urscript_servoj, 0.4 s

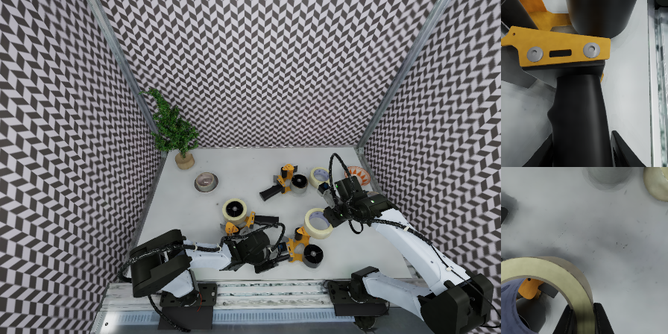R joints 18 64 54 -56 -2 -11, 240 -221 151, 36 16 -92, 49 -87 4, 19. L joints -65 84 27 9 11 13, 114 -11 29, 10 -67 -73, -99 -14 0, 47. Camera -115 77 881, 63 0 -78, -1 -100 -1
servoj([0.3157, 1.1161, 0.9381, -0.9752, -0.0336, -0.1899]) # right
rq_move(205) # right
servoj([-1.1262, 1.4740, 0.4658, 0.1653, 0.1939, 0.2303]) # left
rq_move(129) # left

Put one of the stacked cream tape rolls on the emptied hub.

servoj([0.7456, 0.8635, 0.8090, -1.1342, 0.0857, 0.0842]) # right
rq_move(255) # right
rq_move(156) # left
